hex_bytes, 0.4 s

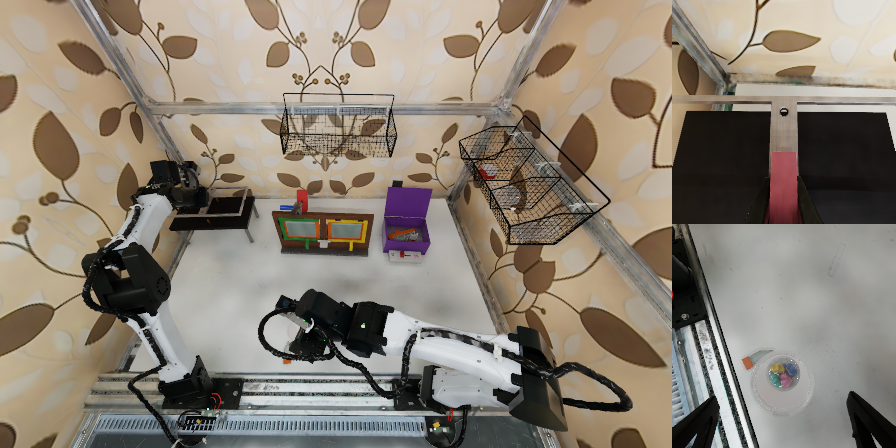R -88 636 184, -59 77 23, 36 0 93, 92. L -469 604 611, -2 71 70, 100 0 3, 14. Camera 801, 0 78 63, 100 0 0

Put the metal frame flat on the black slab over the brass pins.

8008008008008008001037FA7FE7FE800800800FFF
